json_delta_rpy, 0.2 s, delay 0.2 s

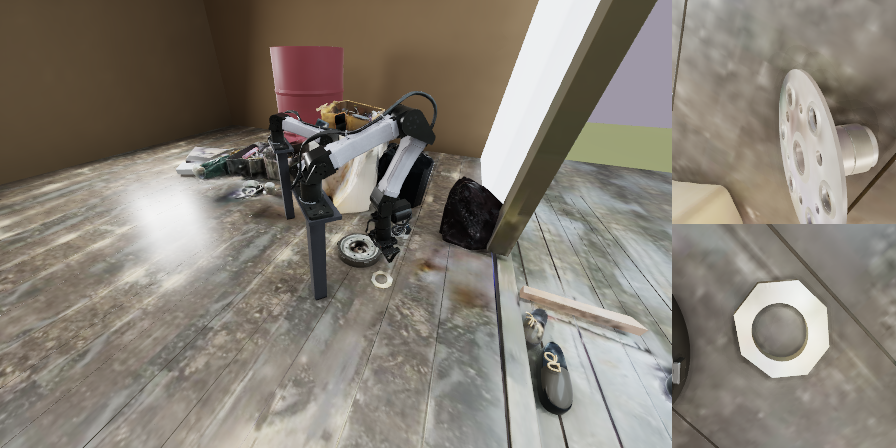R 270 -329 173, 17 0 -99, 0 -100 0, 91. L 155 208 104, 37 -17 -91, -83 37 -41, 79. Camera -146 -899 789, 29 76 -58, 94 -35 0

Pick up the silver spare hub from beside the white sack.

{"right": {"grip": 1.00}, "left": {"position": {"x": 1.0, "y": -1.8, "z": -5.6}, "grip": 0.87}}
